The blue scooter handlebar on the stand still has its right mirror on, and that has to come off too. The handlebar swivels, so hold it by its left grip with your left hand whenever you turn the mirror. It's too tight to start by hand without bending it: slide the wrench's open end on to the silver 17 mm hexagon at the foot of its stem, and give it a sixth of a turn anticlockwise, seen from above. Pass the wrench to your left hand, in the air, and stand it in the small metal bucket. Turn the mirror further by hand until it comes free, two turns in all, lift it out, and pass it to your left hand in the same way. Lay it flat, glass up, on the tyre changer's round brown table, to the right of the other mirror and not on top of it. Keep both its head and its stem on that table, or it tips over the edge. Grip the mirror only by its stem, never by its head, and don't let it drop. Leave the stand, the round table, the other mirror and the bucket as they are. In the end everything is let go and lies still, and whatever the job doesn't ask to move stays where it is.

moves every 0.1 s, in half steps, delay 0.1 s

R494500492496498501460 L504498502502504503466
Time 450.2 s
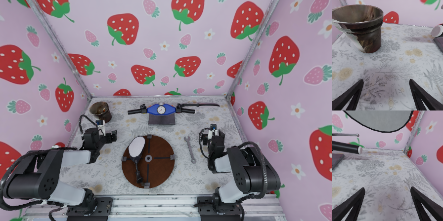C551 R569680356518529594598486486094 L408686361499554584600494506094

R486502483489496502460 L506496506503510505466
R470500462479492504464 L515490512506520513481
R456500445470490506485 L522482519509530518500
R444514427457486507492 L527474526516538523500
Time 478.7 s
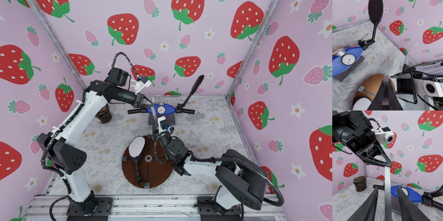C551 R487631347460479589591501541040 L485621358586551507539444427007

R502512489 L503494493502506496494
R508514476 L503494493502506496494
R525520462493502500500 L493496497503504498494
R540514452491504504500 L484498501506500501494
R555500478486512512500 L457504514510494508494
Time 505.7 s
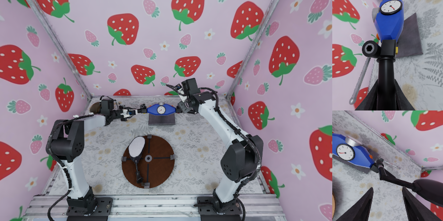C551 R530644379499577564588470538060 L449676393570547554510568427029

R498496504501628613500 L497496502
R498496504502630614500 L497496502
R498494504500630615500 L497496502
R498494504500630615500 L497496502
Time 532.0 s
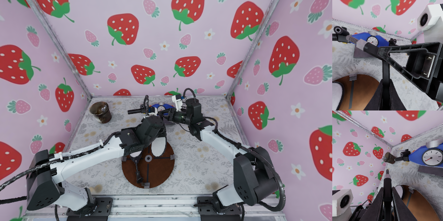C551 R492638359414525544542584535018 L496645346537555575590460485013

L496490505
L496490505
L496490505
L496490505
L496490505
L498492504
L498492504
L498492504
L498492504
L498492504
L498492504
L498492504
L498494504
L498494504
R500502500499500498523 L498494504
R500502500499500498524 L498494504
R501502502499500498520 L499494503
L514508486496510505490
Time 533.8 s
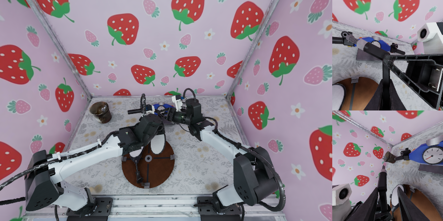C551 R491639358413525543541585532040 L492642349533552579590458490013

R503500505506502498500 L521512481496512505490
R502498506508502497500 L519512482495512503490
R501498504508502497500 L518512483495512503490
R512494499506502498500 L518514483493512504490
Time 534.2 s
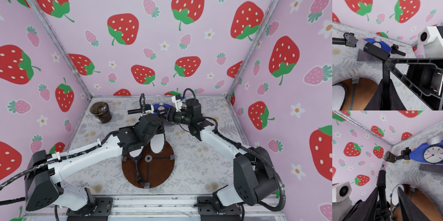C551 R491639358413526543541585532040 L492642349533552579590458490013

R523492494 L518514483494512506490
R547484481 L518528476489512509490
R569478466 L517542472486510514490
R562476471 L512542478487506513490
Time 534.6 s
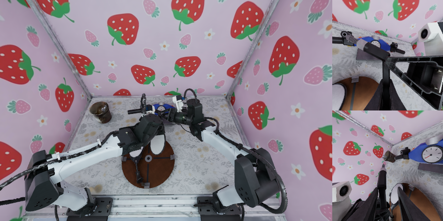C551 R494639357414526543542585533040 L494643347535553577590459487013

R559472463 L501568480482500524490
R557476452503494501500 L494594480476496533490
R550486449500492500500 L492598481476496533490
R554482452500494500500 L486608476474494537490
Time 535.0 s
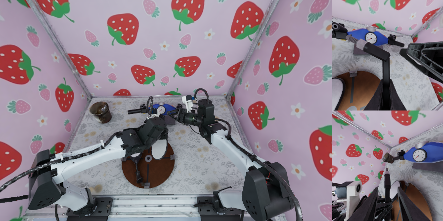C551 R507634353416526547544584533040 L498649341535562570593466484013

R550482449499492503500 L482610473472492538490
R545488453498492501500 L482598476475492534490
R536492457497492502500 L481606472474492537490
R522494461498490501500 L476612468472492541490
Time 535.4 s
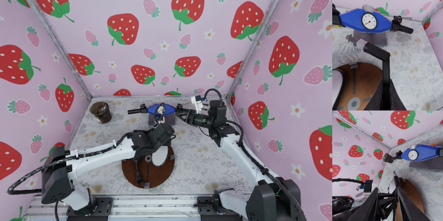C551 R515631349416525548544583533040 L500660337527573563596477485013

R516496466497490502500 L477604472475492538490
R508496473499492503500 L474610469475492538490
R502496477499492503500 L470608470476492536490
R499494481501494502500 L468598473479490533490
